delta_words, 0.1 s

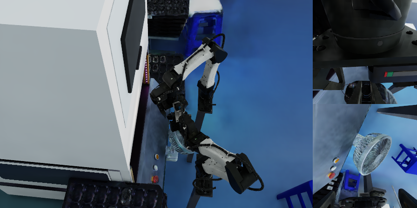R 85 1300 768, 11 98 -17, 92 -3 40, 93. L 88 1279 750, -34 37 86, 93 0 37, 14. Camera 1431, 0 85 53, 100 0 0

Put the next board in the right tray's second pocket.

R left 2 up 10 near 11 tipnear 3 cw 2 open 1 L left 2 up 5 tipaway 2 ccw 1 tipleft 1 close 8
